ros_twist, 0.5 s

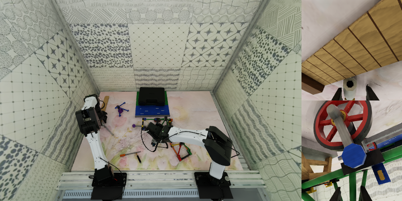R 302 -17 105, 72 -11 -69, 40 87 28, 25. L 382 443 17, -27 -11 -96, 77 -62 -15, 31. Camera -99 53 877, 64 0 -77, -1 -100 -1

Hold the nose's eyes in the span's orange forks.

right_twist: {linear: {x: 0.000, y: 0.000, z: 0.000}, angular: {x: 0.00, y: 0.00, z: 0.00}}
right_gripper: {position: 0.025}
left_twist: {linear: {x: 0.002, y: 0.002, z: 0.000}, angular: {x: 0.00, y: -0.01, z: 0.00}}
left_gripper: {position: 0.000}
